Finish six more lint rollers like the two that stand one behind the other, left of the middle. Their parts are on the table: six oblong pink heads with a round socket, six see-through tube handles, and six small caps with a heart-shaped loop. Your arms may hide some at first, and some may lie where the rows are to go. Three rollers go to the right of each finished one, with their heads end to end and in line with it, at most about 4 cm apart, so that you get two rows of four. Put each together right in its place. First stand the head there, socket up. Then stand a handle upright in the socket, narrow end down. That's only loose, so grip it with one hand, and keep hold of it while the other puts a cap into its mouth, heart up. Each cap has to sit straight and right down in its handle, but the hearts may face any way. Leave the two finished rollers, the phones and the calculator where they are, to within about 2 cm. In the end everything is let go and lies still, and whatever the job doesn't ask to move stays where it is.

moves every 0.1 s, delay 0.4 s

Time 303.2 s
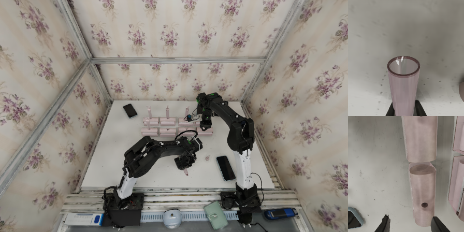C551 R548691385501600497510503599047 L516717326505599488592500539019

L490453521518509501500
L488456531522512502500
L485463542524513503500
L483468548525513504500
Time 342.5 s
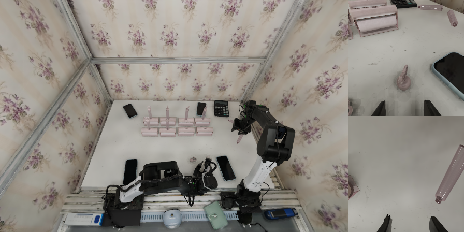C551 R604696381488599512592516463043 L550711333539537585591500458042

R512504500493510501500
R509502501495509502500
R506501501496508502500
R503499502498507503500
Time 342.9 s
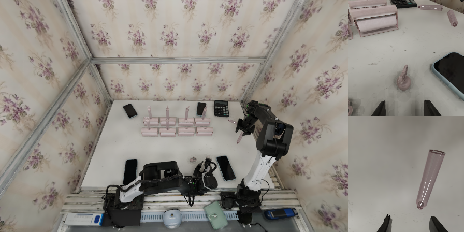C551 R613701380492600503588508453043 L550711333539537585591500458042

R502499502499506503500
R501499503499506503500
R502499504498506503500
R503500504498506503500
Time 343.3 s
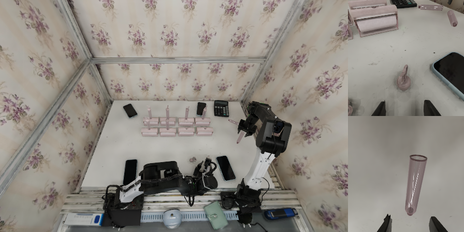C551 R617704380495600496584502446043 L550711333539537585591500458042

R501500503499506503500
R498498501500505503500
R496495502501504504500
R495495502501503504500
